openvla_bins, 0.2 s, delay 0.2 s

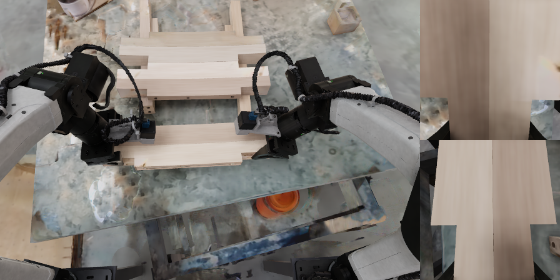R 104 11 688, -61 38 69, -8 -90 43, 56. L -202 23 655, 19 40 89, 8 90 -43, 56. Camera 723, 3 -36 -93

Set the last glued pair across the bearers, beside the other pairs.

128 128 129 127 128 128 118 128 129 128 128 128 129 118
